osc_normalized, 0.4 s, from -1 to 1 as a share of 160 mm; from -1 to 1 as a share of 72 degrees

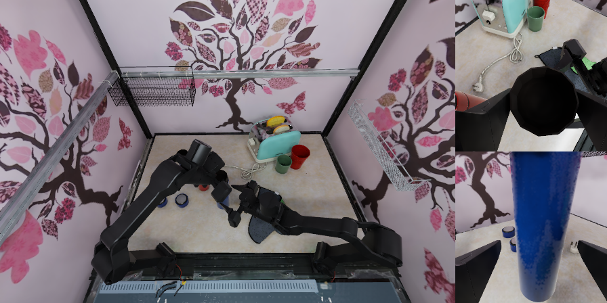R 215 56 200, 52 83 -18, 85 -53 -1, 86. L 240 84 293, 38 -51 -77, -80 -61 1, 59. Camera -113 51 881, 63 0 -77, -1 -100 -1

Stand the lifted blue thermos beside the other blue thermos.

[-0.009, -0.010, 0.010, 0.000, 0.000, 0.000, -1.00, 0.000, 0.000, 0.000, 0.000, 0.000, 0.000, -0.02]
